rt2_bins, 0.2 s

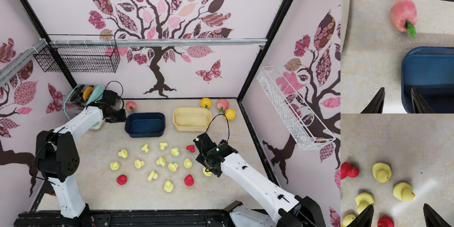R 219 -245 94, 30 -17 -94, -64 -76 -7, 74. L 489 223 110, 48 -6 -88, 3 -100 9, 41. Camera -64 -53 796, 65 -1 -76, -2 -100 0

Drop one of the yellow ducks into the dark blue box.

0 124 129 124 130 134 123 59 131 126 127 127 135 127 147
